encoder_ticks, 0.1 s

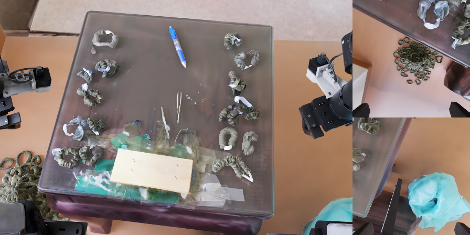R joints 0 78 70 -73 1 -22, 252 -306 160, 13 0 -99, 38 -93 5, 91. L joints 14 80 71 -72 2 81, 253 372 158, 13 0 -99, -91 -39 -12, 92. Camera -88 -7 843, 44 3 -90, 5 -100 0
2052,2939,2841,1215,2061,1802,91,2207,2962,2853,1223,2073,2971,92

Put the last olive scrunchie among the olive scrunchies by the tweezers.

done
